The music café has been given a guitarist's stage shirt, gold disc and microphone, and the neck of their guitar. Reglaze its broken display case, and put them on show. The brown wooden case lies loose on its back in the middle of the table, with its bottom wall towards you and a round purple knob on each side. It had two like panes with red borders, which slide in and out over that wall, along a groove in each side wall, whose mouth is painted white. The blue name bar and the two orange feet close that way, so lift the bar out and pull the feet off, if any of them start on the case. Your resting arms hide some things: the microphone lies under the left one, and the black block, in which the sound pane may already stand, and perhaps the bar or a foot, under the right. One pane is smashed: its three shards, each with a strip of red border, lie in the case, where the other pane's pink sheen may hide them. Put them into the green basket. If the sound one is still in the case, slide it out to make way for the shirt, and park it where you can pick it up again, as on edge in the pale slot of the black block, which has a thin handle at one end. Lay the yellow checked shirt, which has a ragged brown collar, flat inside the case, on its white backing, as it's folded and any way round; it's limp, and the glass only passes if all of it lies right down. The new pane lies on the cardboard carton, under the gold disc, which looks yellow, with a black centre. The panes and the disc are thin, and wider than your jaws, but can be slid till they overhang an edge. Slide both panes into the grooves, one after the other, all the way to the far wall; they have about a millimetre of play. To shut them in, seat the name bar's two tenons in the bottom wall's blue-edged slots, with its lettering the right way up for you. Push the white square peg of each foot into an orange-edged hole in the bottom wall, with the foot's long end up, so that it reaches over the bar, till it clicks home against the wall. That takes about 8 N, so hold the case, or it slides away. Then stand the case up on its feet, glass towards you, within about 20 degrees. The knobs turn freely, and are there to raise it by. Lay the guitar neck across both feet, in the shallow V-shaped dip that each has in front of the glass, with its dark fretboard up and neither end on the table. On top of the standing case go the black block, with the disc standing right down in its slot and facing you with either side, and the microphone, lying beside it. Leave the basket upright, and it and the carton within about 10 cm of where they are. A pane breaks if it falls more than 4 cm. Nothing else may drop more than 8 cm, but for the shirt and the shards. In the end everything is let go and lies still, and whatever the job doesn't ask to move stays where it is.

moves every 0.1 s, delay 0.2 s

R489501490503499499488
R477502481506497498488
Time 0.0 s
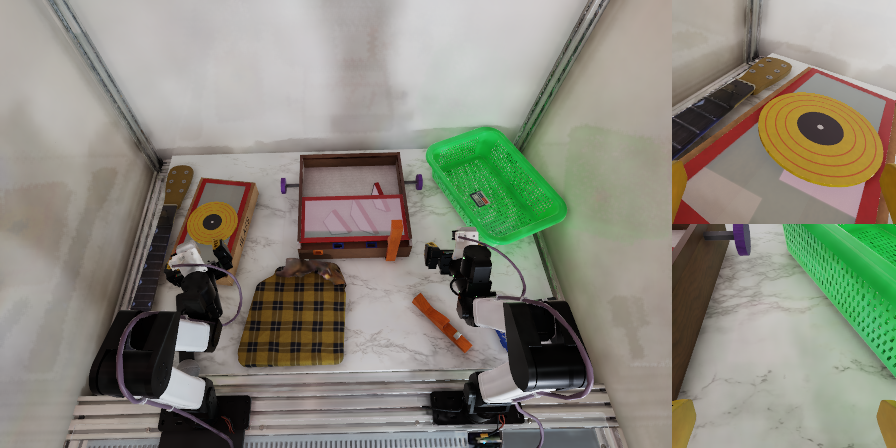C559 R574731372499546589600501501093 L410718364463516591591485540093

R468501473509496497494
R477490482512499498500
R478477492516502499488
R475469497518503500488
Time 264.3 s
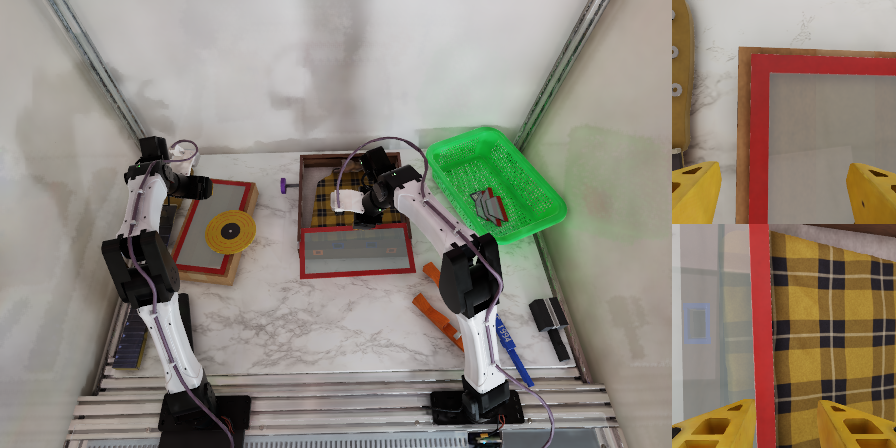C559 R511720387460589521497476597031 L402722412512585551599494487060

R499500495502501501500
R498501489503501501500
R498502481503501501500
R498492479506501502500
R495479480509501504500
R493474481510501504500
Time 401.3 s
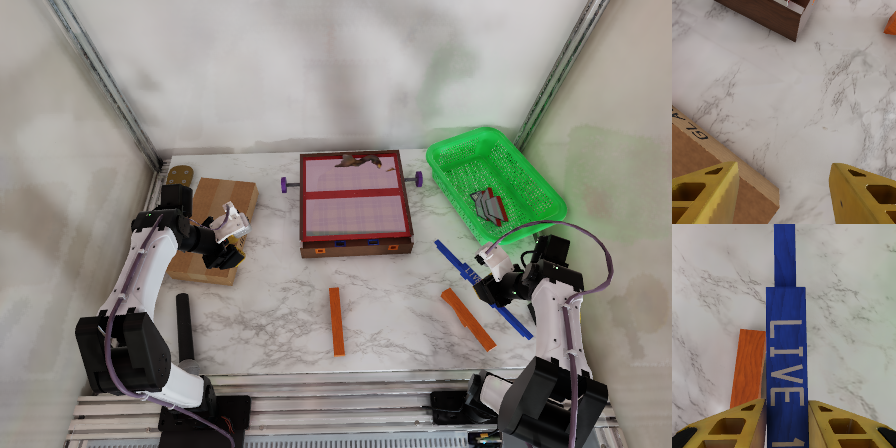C559 R582719341468586540580502561020 L442709357550582527549498413043

R469485526498487500490
R467486527498487499490
R466488525497487499490
R466490524497487499490
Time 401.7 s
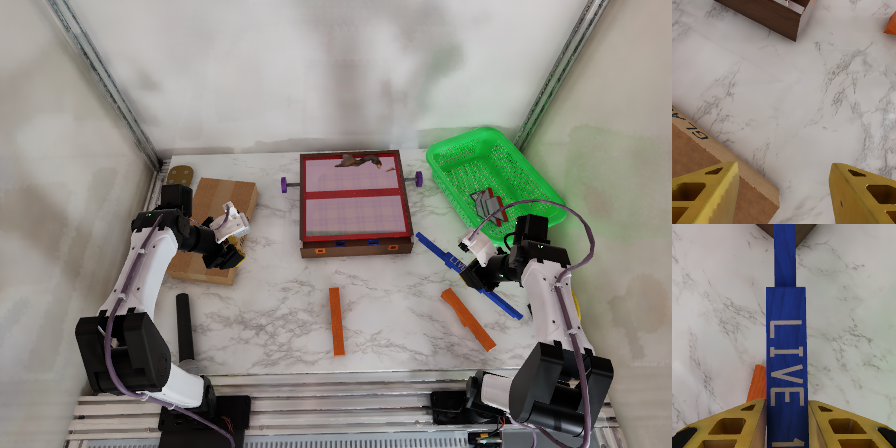C559 R573716348462586533570503572020 L442709357550582527549498413043

R465492522497487499490
R464493521497487498490
R464494520497486498490
R463495520498486498490
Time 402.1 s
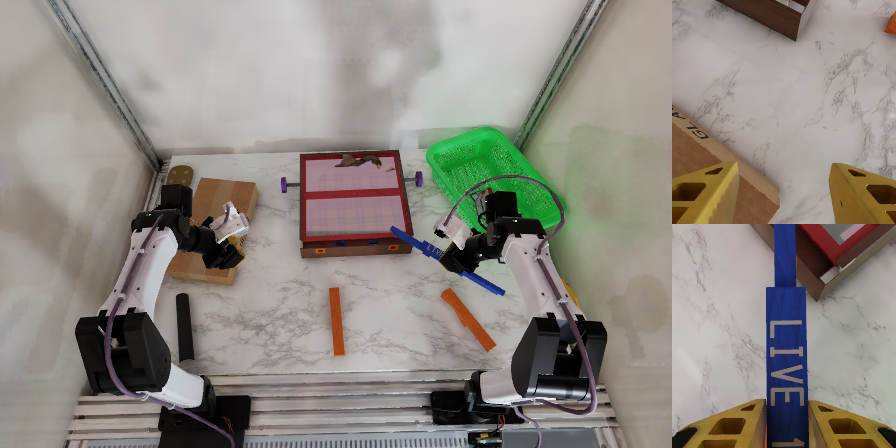C559 R561714355458587525556504583020 L442709357550582527549498413043

R463498518498485498490
R461499517498484498490
R460499516498483498490
R460500515499483498490
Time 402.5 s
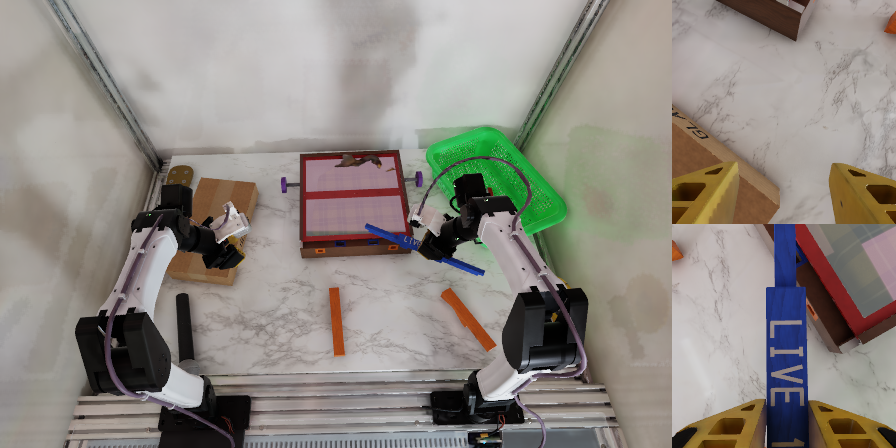C559 R547714362455588516542505591020 L442709357550582527549498413043

R460501513499483499490
R473501507499488499490
R473501507499488499490
R469501507499487500490
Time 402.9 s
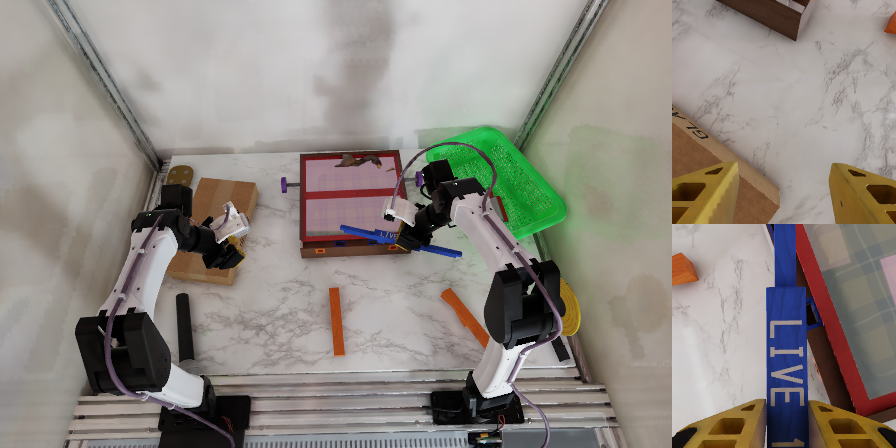C559 R535714368453588508526504597020 L442709357550582527549498413043

R459501512500484501490
R468503506500488501490
R469503505500488502490
R470500506501489502490
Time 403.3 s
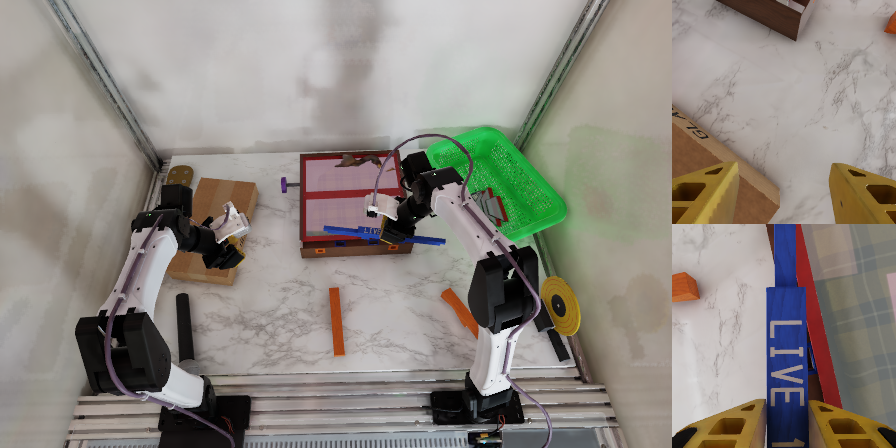C559 R526715371453588505515503599020 L442709357550582527549498413043

R465498512503488504490
R465500508502488504490
R475507503501492503490
R485511502500495502490
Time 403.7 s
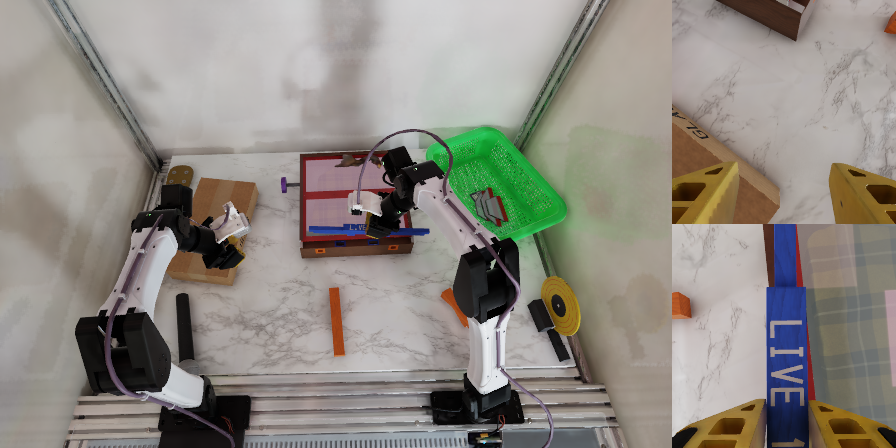C559 R517715375452588503504499600020 L442709357550582527549498413043

R490512502500497502490
R493515501499498502490
R493517500
R494519499498498501490
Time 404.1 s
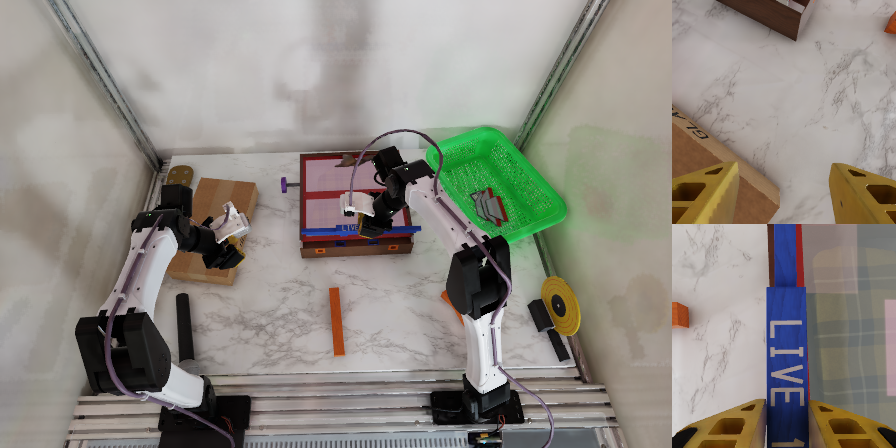C559 R514716375452587502499498600020 L442709357550582527549498413043

R494517500
R493516500
R494516500499499502490
R493513500
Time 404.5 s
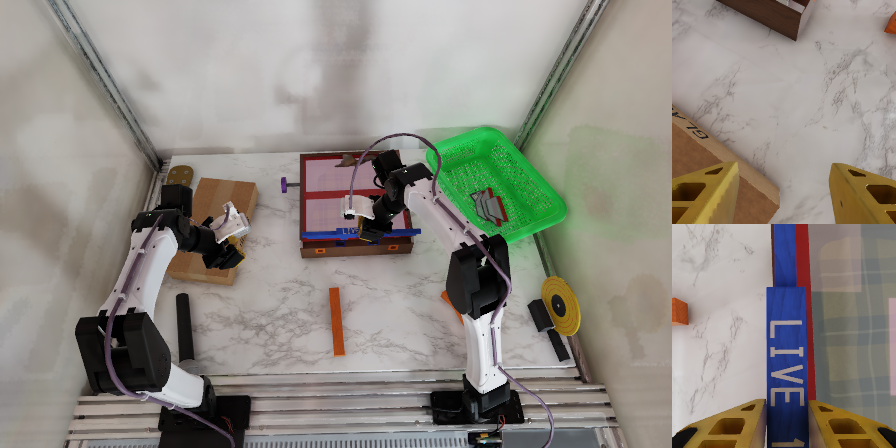C559 R514719374452588500499499600020 L442709357550582527549498413043

R493508502
R493506502
R493506502
R493506501
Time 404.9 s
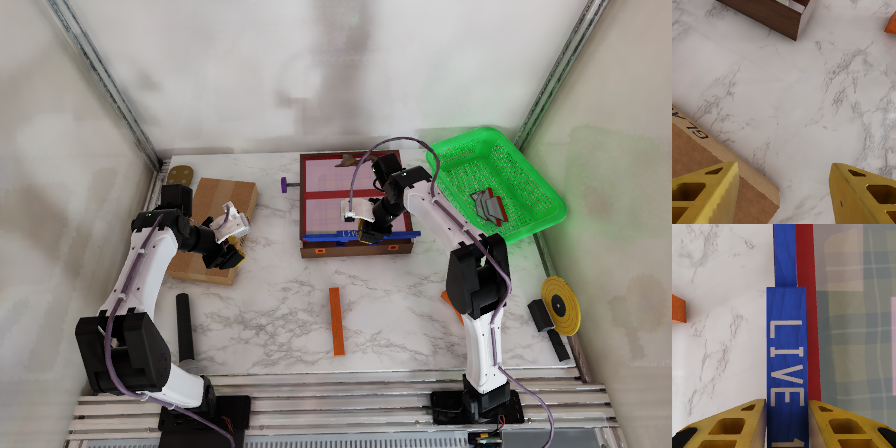C559 R514721374452588500499500600020 L442709357550582527549498413043

R493506500
R495506499
R497504499
hold
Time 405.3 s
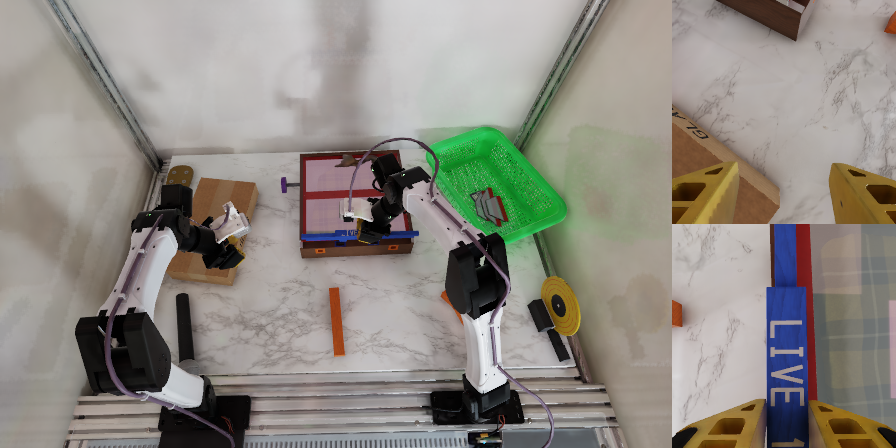C559 R513722375451587500498499600020 L442709357550582527549498413043

hold
hold
hold
R500501501
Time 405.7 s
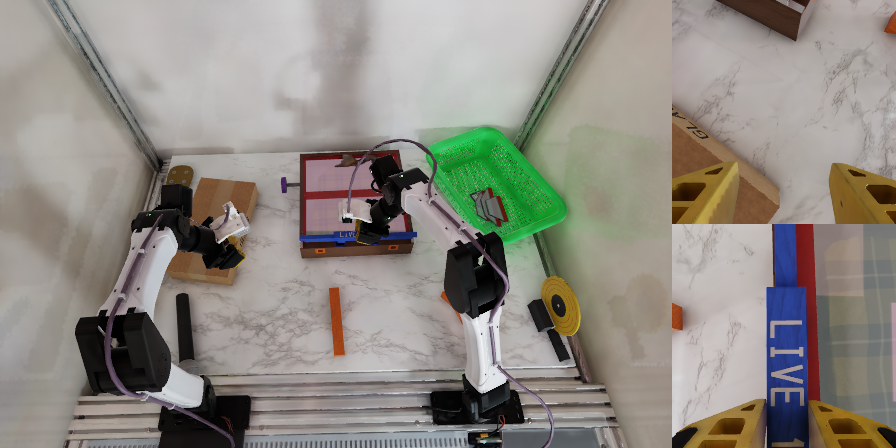C559 R512723374450587499498500600020 L442709357550582527549498413043

R499504502500499500490
R499506503
R498507504
R499506504
R499505503
R499506502
R500508501
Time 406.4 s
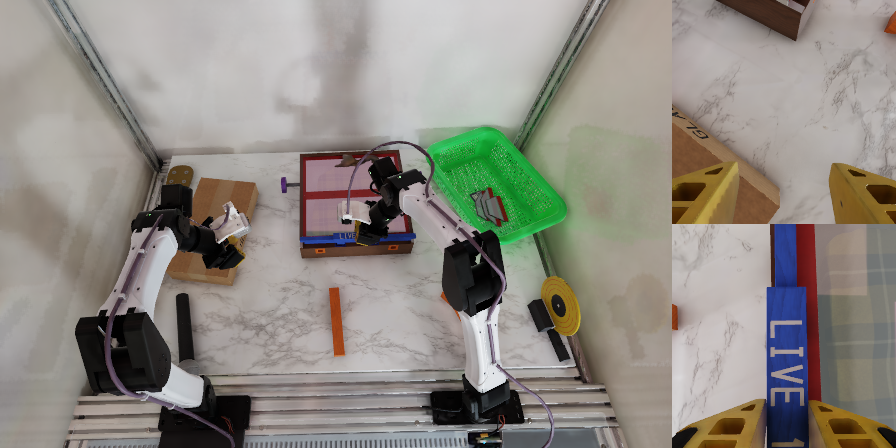C559 R512726375451587498498501600020 L442709357550582527549498413043

R501508500
R501507499500498499490
R502506499
R503505499
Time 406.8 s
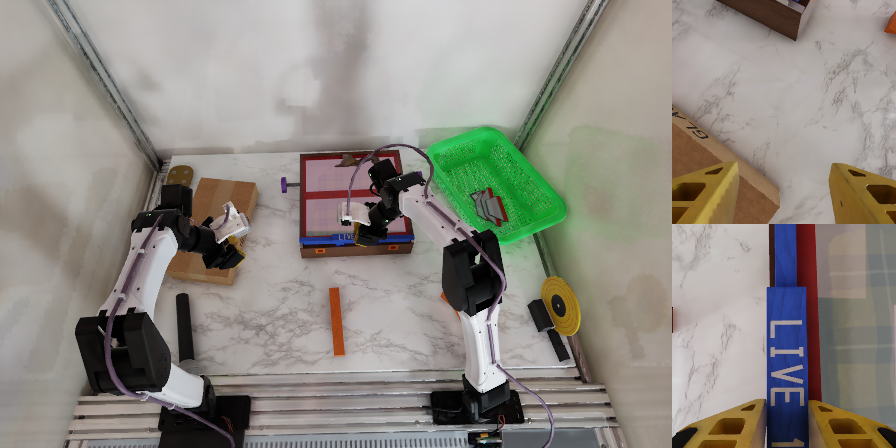C559 R511727375449586498497501600020 L442709357550582527549498413043

R503505499
R503505499
R503505499
R503505499
R503505499
R502504499
R502500499
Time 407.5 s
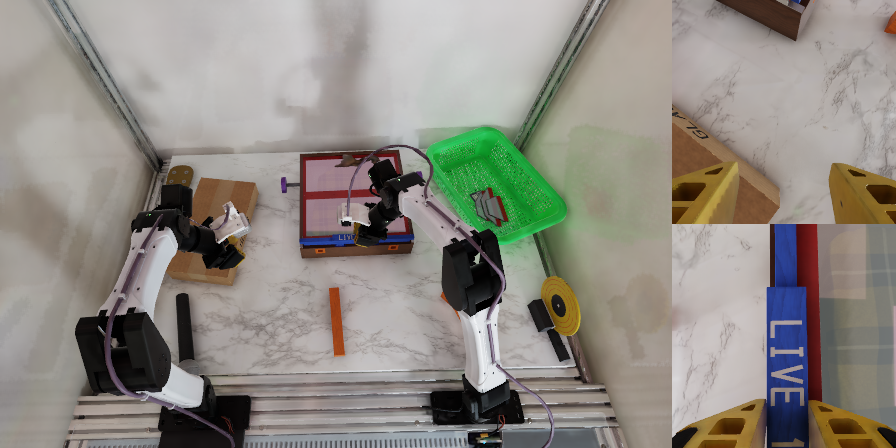C559 R512728375450586498496500600020 L442709357550582527549498413043

R502499500
R502498500
R502498501
R502498501
R501498501
R501498501
R501498501
R501498501
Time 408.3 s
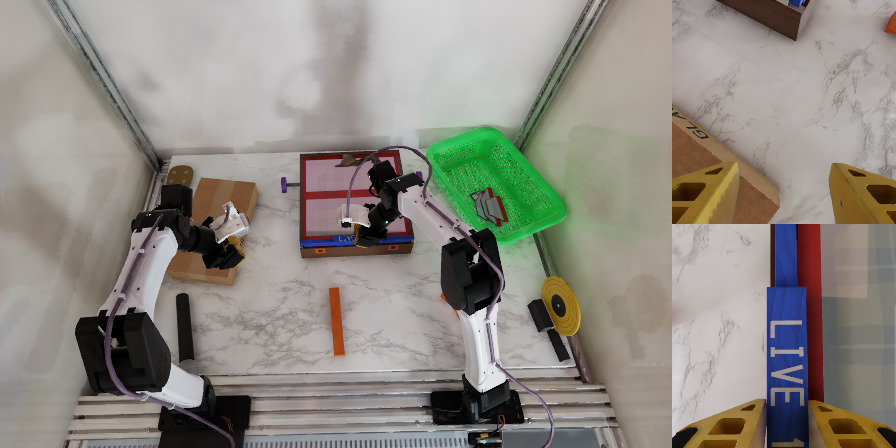C559 R512729375450587497496501600020 L442709357550582527549498413043

R501498500
R501498500
R501498501
R501498501
R501498501
R501498500
R501498500
hold
R500501501
R500505502501501500490
R501505501
R501506500
R501506499
R501504500
R502504498499501500514
R502504497499501499511
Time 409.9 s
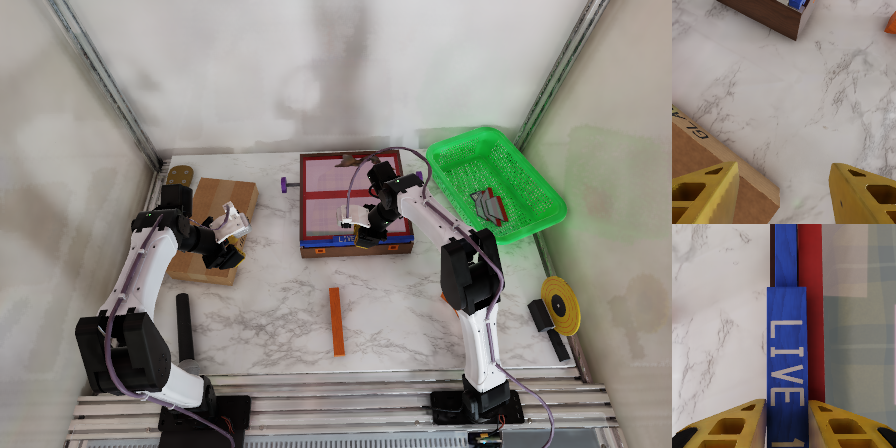C559 R512730375451587498496500600020 L442709357550582527549498413043

R503501493497501499513
R502494492496500500500
R504471491495501499500
R505449488494501498500
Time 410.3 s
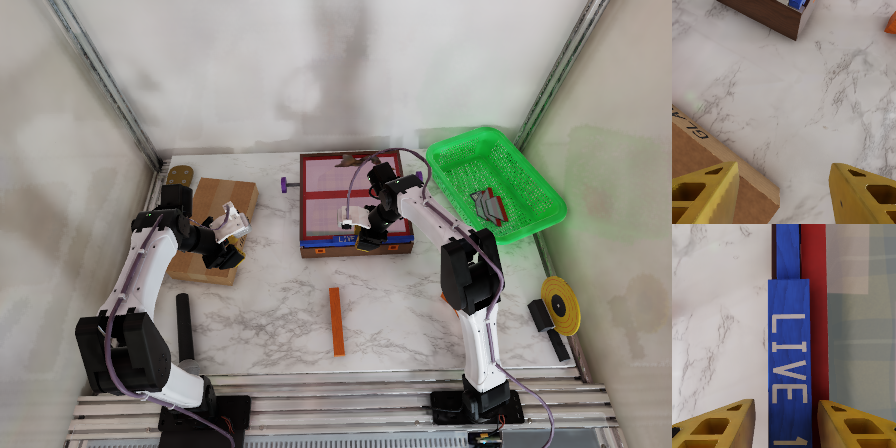C559 R512731375452588497496501600032 L442709357550582527549498413043

R506441492497504497500
R508447493499508497500
R522471480495514493500
R532482472494519490500
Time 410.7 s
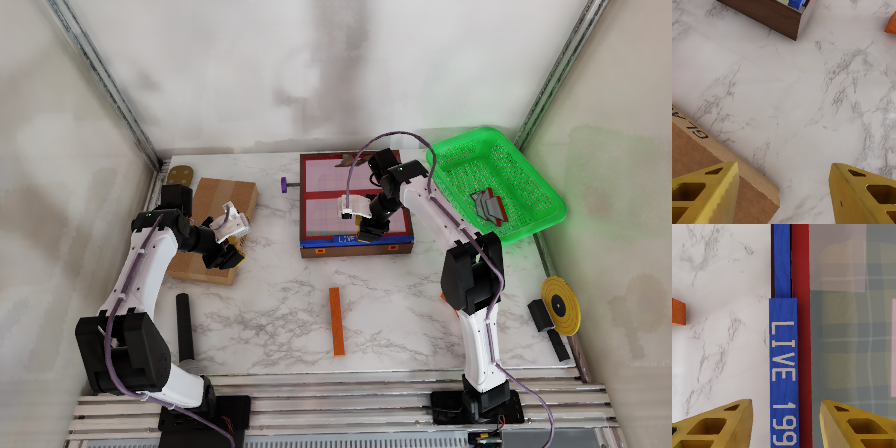C559 R513718375454589499497500600034 L442709357550582527549498413043

R526487476495516493500
R527490475495515493500
R530494475494515493500
R536499469492517492500
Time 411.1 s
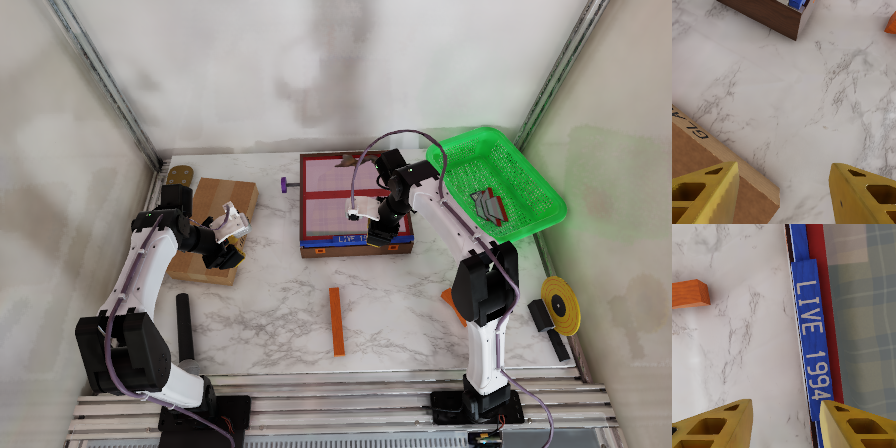C559 R521713368463593501511503599034 L442709357550582527549498413043

R539496469493517492506
R540494469494517492506
R540495469494517492500
R529496476495513494500
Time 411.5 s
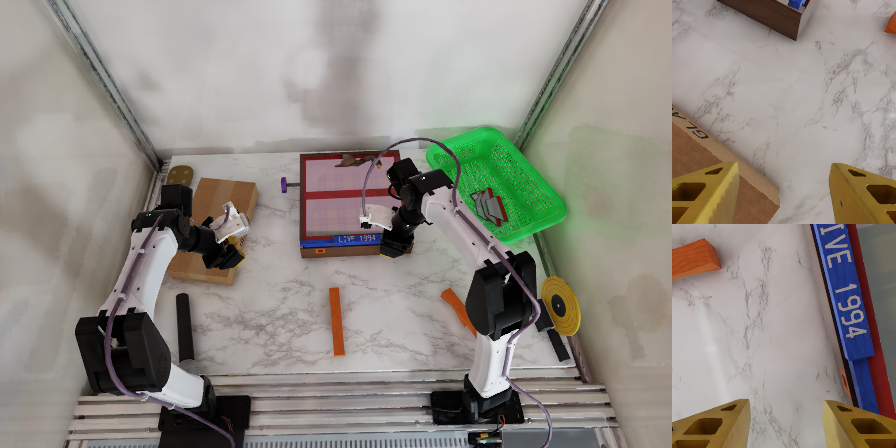C559 R530714361471596500523508597038 L442709357550582527549498413043

R529498475494513494500
R531500473494513493500
R538501467493515492500
R530498473495512494500
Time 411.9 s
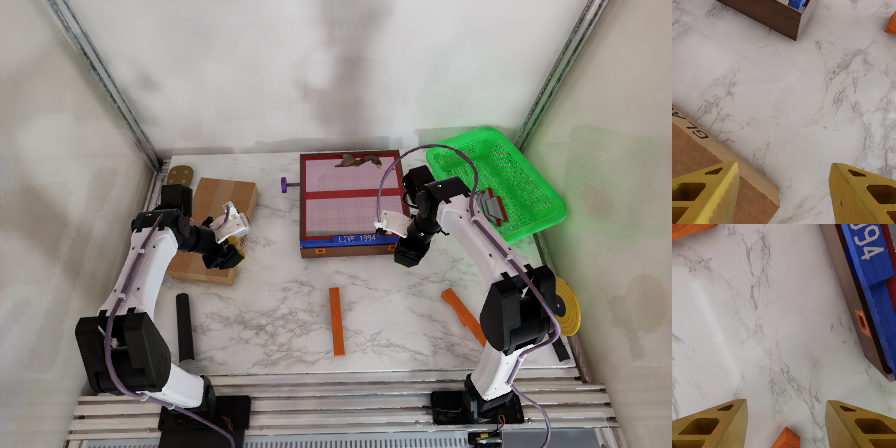C559 R540714355478598499535509593039 L442709357550582527549498413043

R530498473495512493500
R531501471494513493500
R537504465493515491500
R529501472494512493500
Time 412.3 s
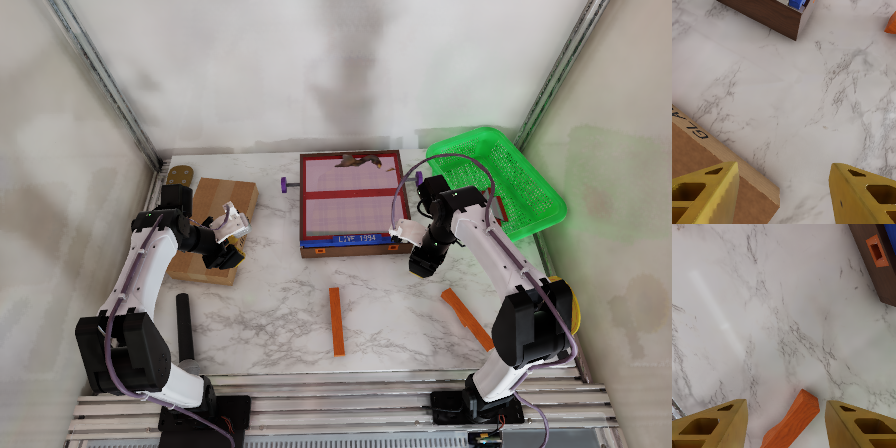C559 R551715347486599498547509588039 L442709357550582527549498413043

R528501473494512493505
R529504471494513493505
R535509465493515491500
R538508462492517490500
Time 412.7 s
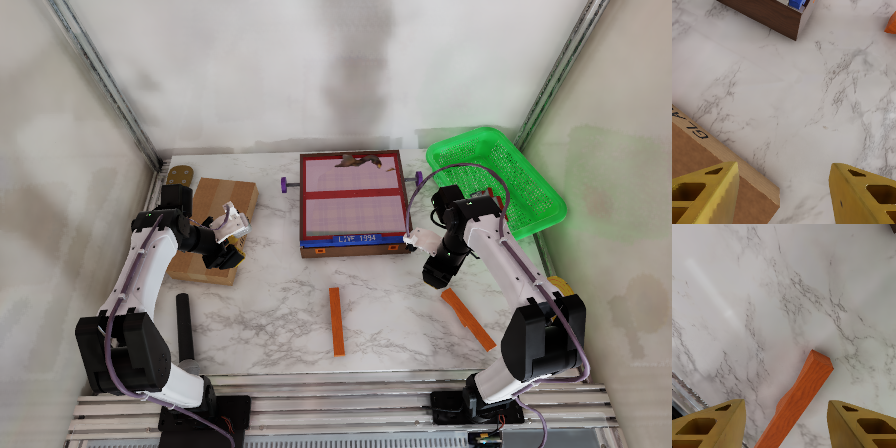C559 R559716341492600496556508582042 L442709357550582527549498413043

R537508463493517490500
R535508465493516490500
R533510464492516490500
R530509465493516490500
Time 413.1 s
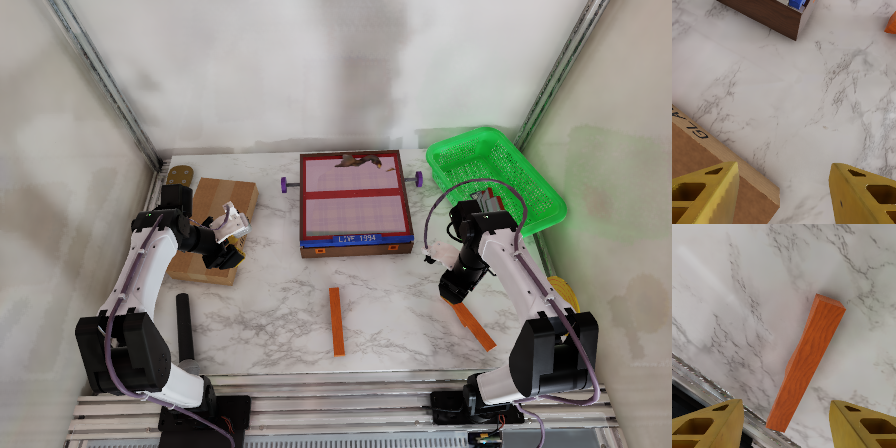C559 R570719332500600491568507573043 L442709357550582527549498413043

R527509467493515491500
R519505474495511494500
R515504478495510495505
R513504479495509496505
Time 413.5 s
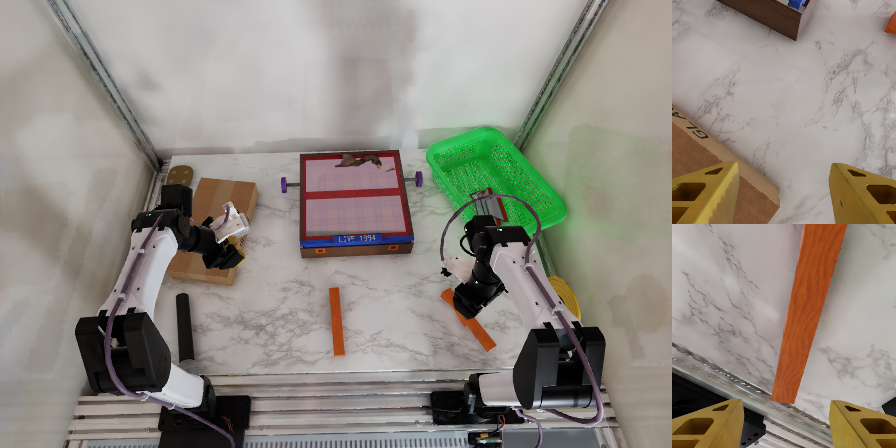C559 R579722324507599485578504562043 L442709357550582527549498413043

R512504478495509496500
R510503480496508496500
R508502482496507496500
R507502483496506497500
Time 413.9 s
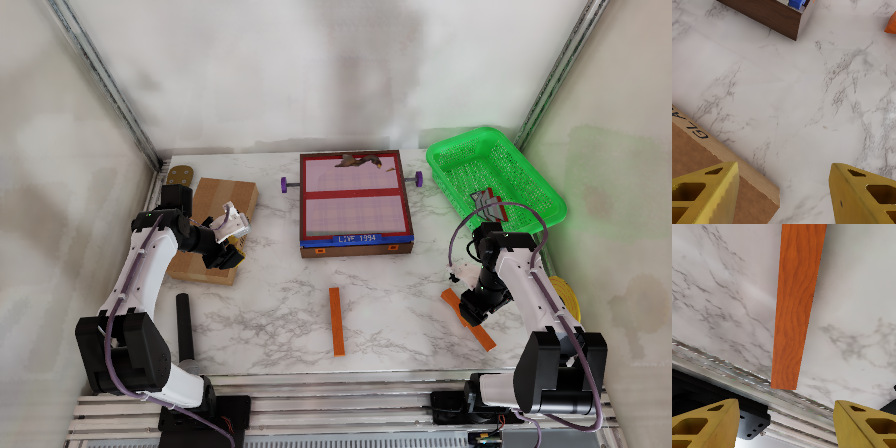C559 R583724320510598482583502556048 L442709357550582527549498413043

R507502483496506497500
R507502483496506498500
R507501484496506498500
R505501487497505498500
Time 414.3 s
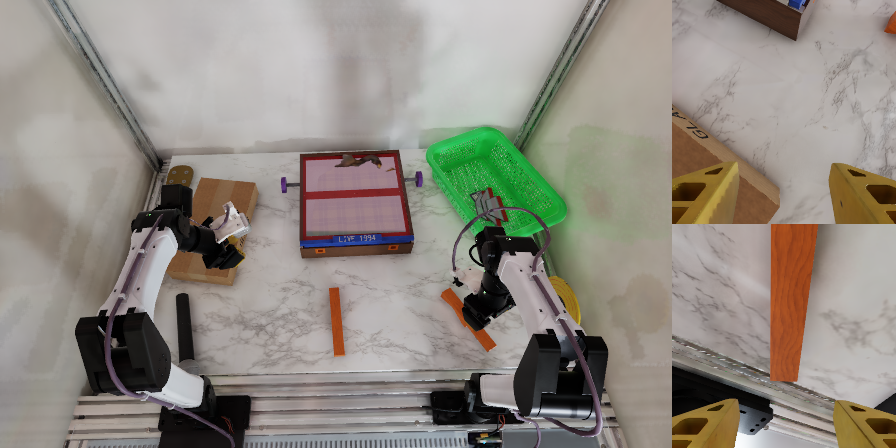C559 R585725318511597480585501553048 L442709357550582527549498413043

R503500488497504498500
R501500489497503499500
R501499490498503499500
R500499490498503499500
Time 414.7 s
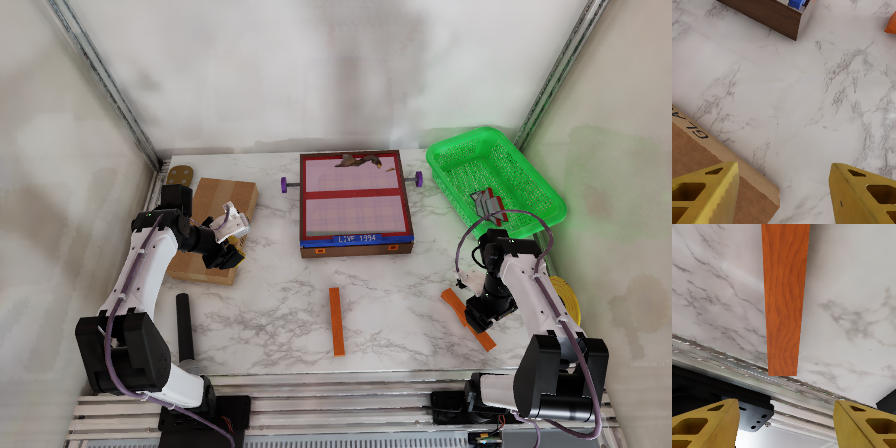C559 R586725316512597479586500551048 L442709357550582527549498413043

R500499490498503499500
R500499492497502500500
R500500493497501500500
R500500495
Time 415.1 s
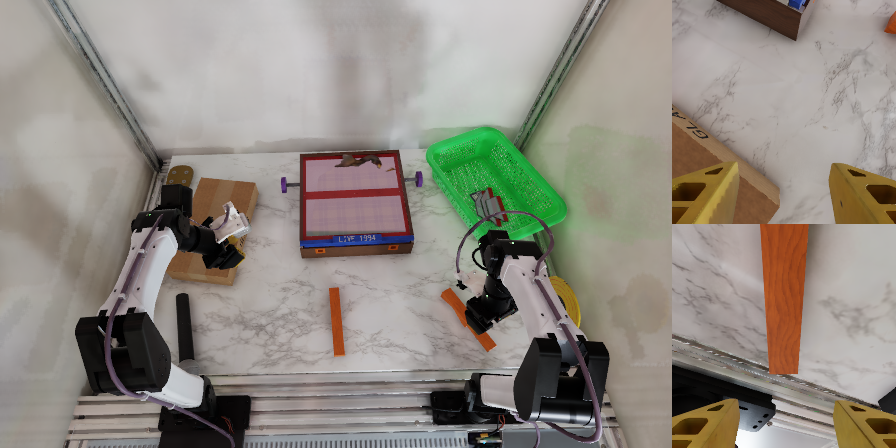C559 R586725316512597479587500550048 L442709357550582527549498413043

R500500496
R500500498
hold
hold
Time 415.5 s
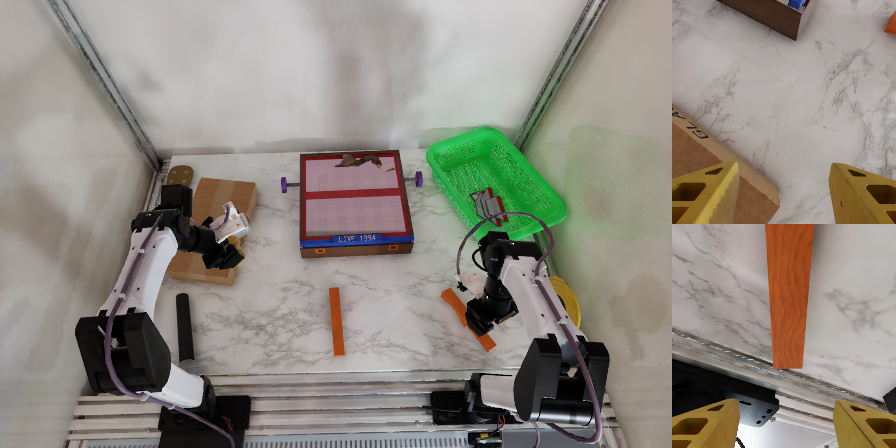C559 R586725314512597477587501549048 L442709357550582527549498413043

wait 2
R501511505502500500500 L514498506500504500500
R502521509504500500500 L528497511500507500500
R503530515506500499500 L539495517500510500500
R503526522509500499500 L534496516500508499500
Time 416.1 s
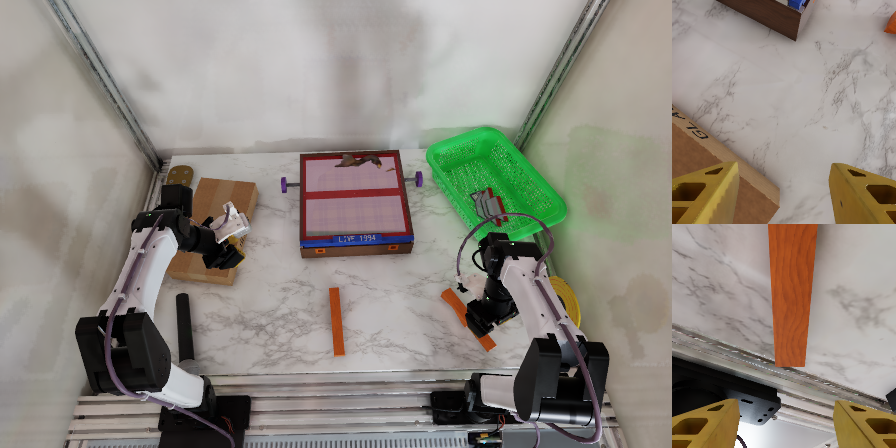C559 R586727312512596475587502549048 L444709357551582526547498412043

R503524522509500499500 L533498516500508500500
R502522519507500500500 L535500516500508500500
R502523515505500500500 L543500519500510500500
R501519514505500500500 L536501515499509500500
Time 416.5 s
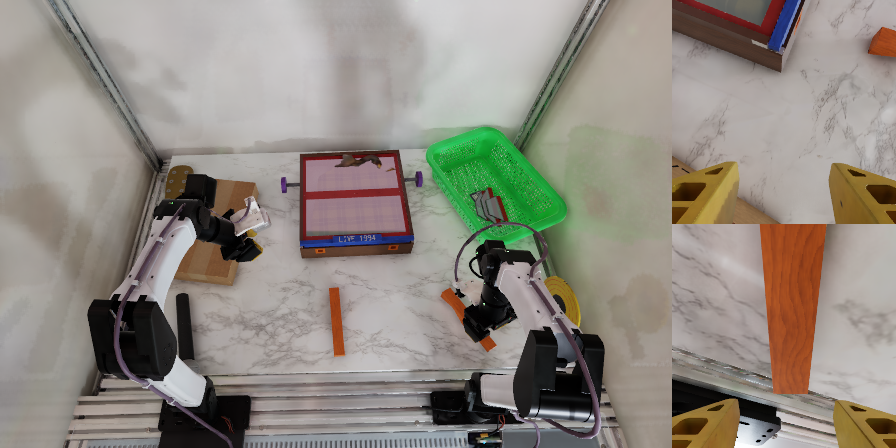C559 R587733313512596477587501549048 L454708361553582521538498408043

R501517511504499500500 L535504514498508500500
R500515509503499500500 L536505514498508501500
R500516506501499500500 L542507514498509501500
R500514506 L536508509497508501500
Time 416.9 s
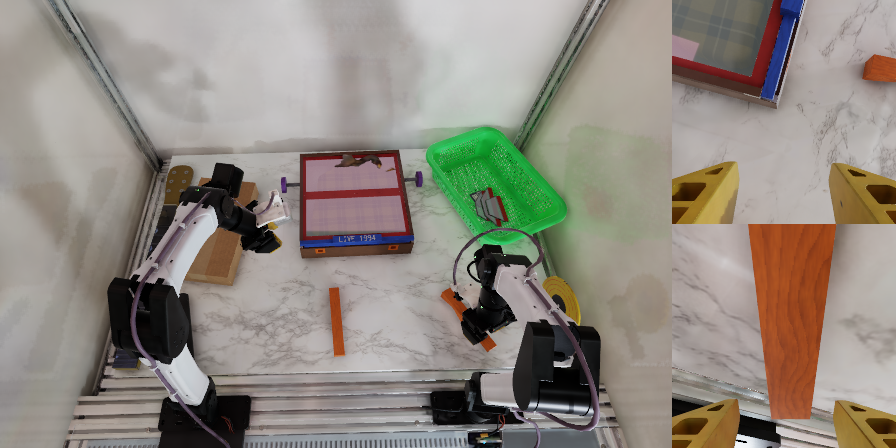C559 R587738313512596476588501548048 L465709366555582515528499404043

R500510509 L535509509497507502500
R500507511504499500500 L535510510497506502500
R500505512504499500500 L542511512498507502500
R500505511504499500500 L536511507497506502500
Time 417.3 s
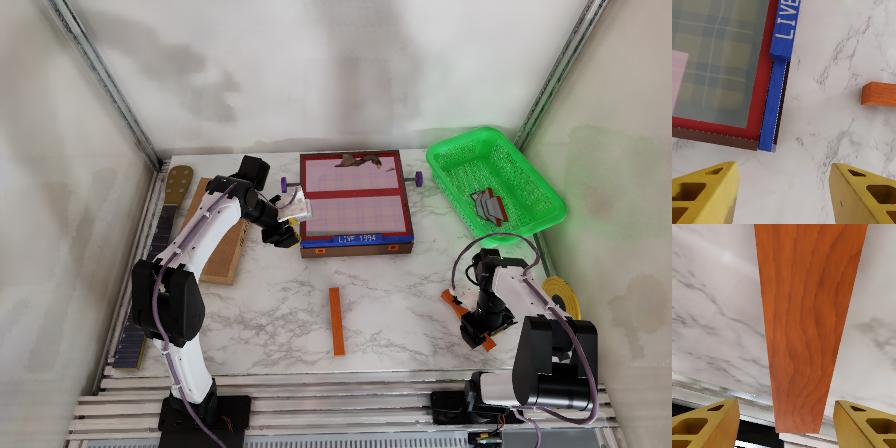C559 R587740311512596473588502548048 L478710370556582509518498402043

R500505511504499500500 L536511506497505502500
R500505511504499500500 L536510507498504502500
R500504509503499500500 L541510509499504502500
R500503506 L536511505499504502500
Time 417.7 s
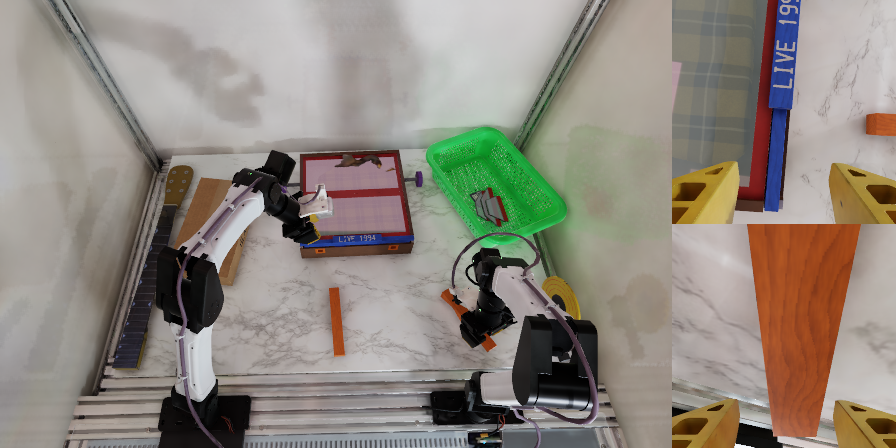C559 R587741312512596475588502548048 L490712373557582505511498401043

R500502504 L532511502498502502500
L526509502498501502500
L524507503
L523508502499501501500
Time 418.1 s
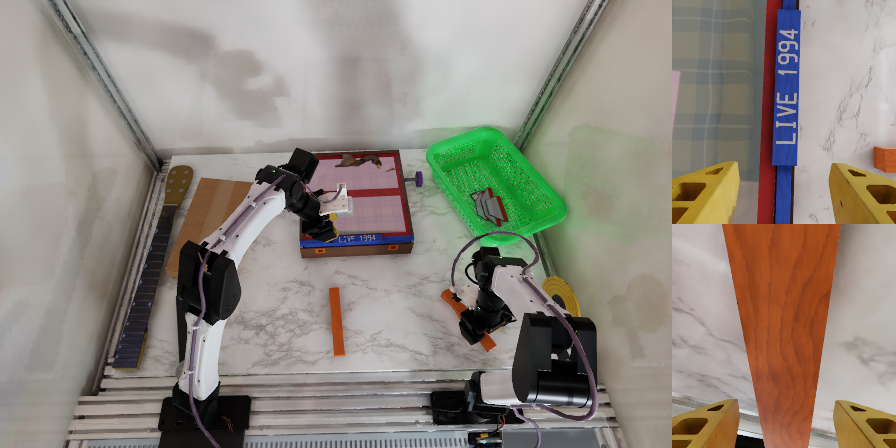C559 R587742314512597477588500548048 L500714374557582503507499400043

L520509500
L516509501
L514508501
L514508501499500502500
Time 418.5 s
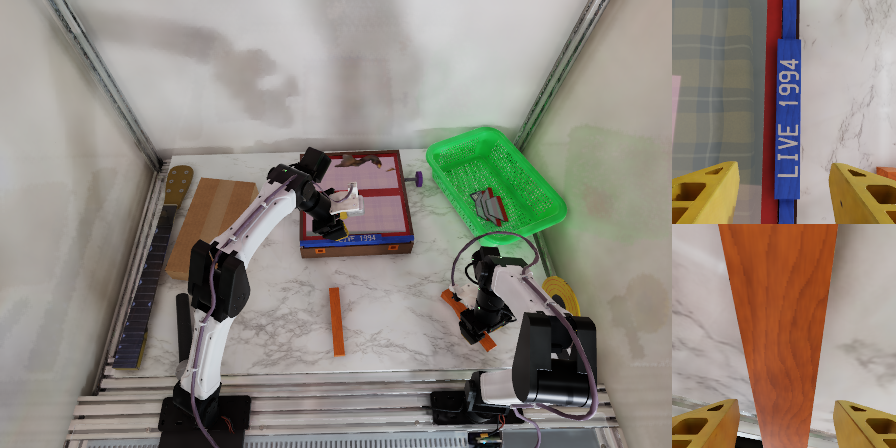C559 R587742314512597477588500548048 L506714375557582502505499400043

L514508501
L514509500500501501500
L512509500
L509509500
